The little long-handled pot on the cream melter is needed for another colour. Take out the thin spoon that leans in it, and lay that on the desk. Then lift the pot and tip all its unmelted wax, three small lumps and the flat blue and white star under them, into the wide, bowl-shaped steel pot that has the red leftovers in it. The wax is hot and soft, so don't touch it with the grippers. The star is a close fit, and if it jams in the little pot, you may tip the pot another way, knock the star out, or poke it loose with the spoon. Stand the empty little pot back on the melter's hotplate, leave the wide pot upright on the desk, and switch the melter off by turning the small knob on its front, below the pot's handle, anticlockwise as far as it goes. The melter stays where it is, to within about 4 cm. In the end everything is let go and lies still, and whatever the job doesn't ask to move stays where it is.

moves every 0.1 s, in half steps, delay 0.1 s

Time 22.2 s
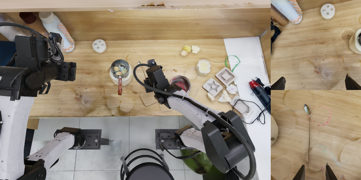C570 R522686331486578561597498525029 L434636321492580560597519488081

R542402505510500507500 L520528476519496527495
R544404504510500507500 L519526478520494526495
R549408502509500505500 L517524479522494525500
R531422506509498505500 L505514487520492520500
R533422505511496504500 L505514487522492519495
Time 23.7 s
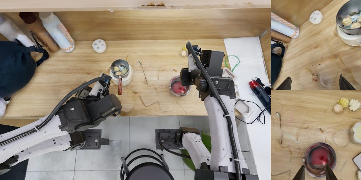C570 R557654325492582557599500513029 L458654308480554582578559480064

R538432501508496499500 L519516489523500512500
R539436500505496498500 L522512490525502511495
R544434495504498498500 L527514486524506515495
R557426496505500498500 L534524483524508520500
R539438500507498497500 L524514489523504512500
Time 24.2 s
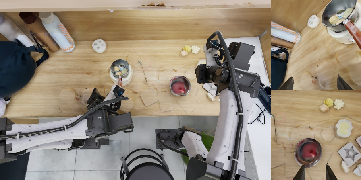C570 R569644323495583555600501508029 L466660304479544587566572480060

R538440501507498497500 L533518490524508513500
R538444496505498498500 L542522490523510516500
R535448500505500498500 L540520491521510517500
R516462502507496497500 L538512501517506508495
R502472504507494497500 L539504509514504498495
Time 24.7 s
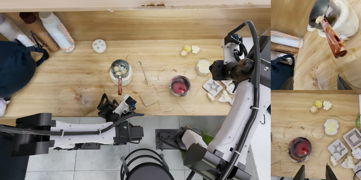C570 R577637322497583555600500505029 L472667301477534591553583482057

R495478502505496498500 L543502512513504494500
R495478502506496499500 L538500511512504497500
R496480502 L528496509510504498500
R495480502 L526494508508502499500
R496484502 L526494508508502499500
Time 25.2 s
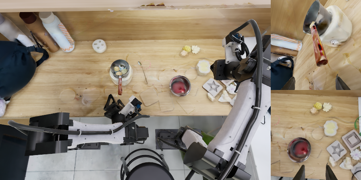C570 R577636322496582557600499507029 L477670302478532592554583484055

R498490501 L526496510508502499500
R497494499 L525496511507502497500
L525494511507502497500
L520492511508502499500
L514492511508502499500
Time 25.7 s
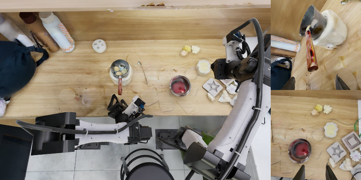C570 R577635322496582557600500508029 L481672302479532592554583484055

L510490508508502499500
L508488507506502499500
L508488507506502499500
L506488508506502499500
L505490506506500499500
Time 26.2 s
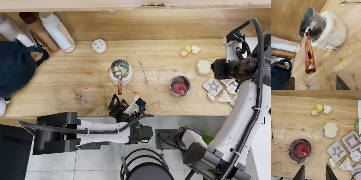C570 R577635322496582557600500508029 L481672303479531593554583484055

L504492505
L505496502
hold
hold
hold
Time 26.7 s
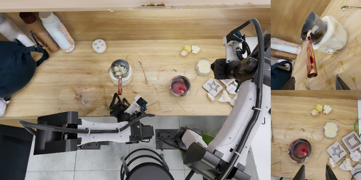C570 R577634322496582558600499508029 L483671304480529594555582486055

hold
hold
L497500512500492500500
L496500526500484500500
L496500544500476500500
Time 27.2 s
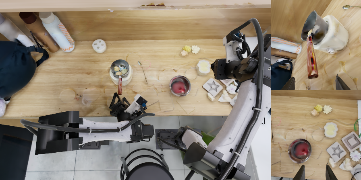C570 R577634322496582558600499508029 L482670306476529593555583489055

L496500554500472500500
L496500554498474501494
L498500549498478501494
L498502534498488501492
L497502523500494500495
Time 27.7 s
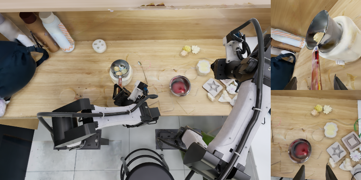C570 R577634322496582558600499508029 L481670317459529587556583499047

L500502511498500501490
L502502505499502503492
hold
hold
hold
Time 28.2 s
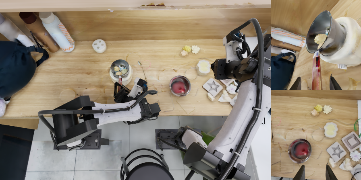C570 R577634322496582558600499508029 L481670318458529586556583500038

hold
L500500500499502503488
L500500500498500501488
L497500499498500501494
hold
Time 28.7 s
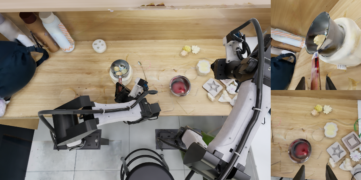C570 R577634322496582558600499508029 L481670318459529587556583499027

hold
hold
L497500499500500500473
L497500499499500498473
L497500499500500500488
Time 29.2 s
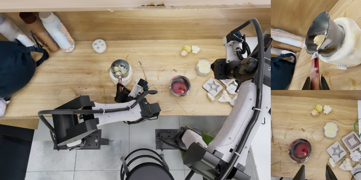C570 R577634322496582558600499508029 L481670318459529586555583499013

L497500499500500500488
L499500498500500500487
L497484497
L495468498499504503490
L496444500499506503490
L496422500500510504490
L504416505502514504490
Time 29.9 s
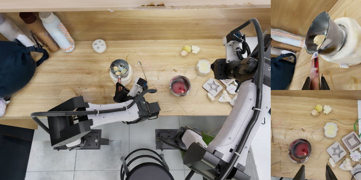C570 R577634322496582558600499508029 L480666318460531586556583495013

L512420508501516502490
L526434510499520498490
L538444511497524497490
L546452510495528498490
L548460509491532500490
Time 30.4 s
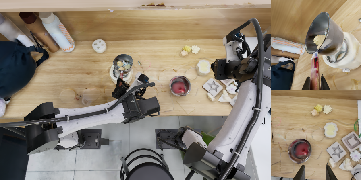C570 R577634322496582558600499508029 L486655319475537590563577486013

L554470504488536497490
L558476502487540495490
L564484500487542491490
L569490497488544488490
L572500494489544485490
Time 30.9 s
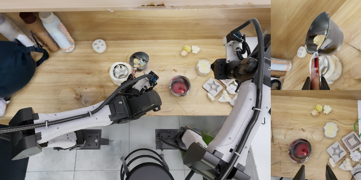C570 R577634322496582558600499508029 L500651320503544590567566465013

L575504492489546481490
L577510487488546479490
L578510482488546474490
L580510477488548473490
L581510475487548471490
